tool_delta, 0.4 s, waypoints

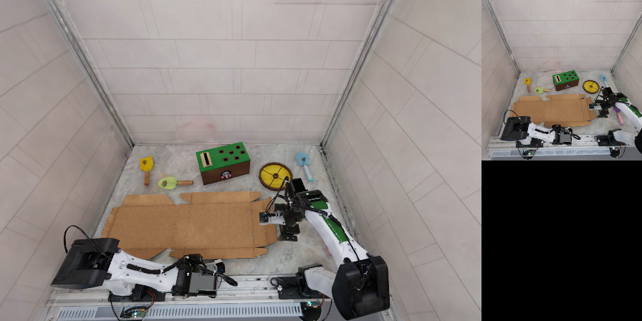R 154 779 314, -34 94 2, 4 4 -100, 93. L -164 871 219, 1 78 63, -4 -63 78, 28. Camera 893, 1 77 64, 100 -1 0

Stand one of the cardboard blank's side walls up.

R499508497496500500500 L512504501497506504501
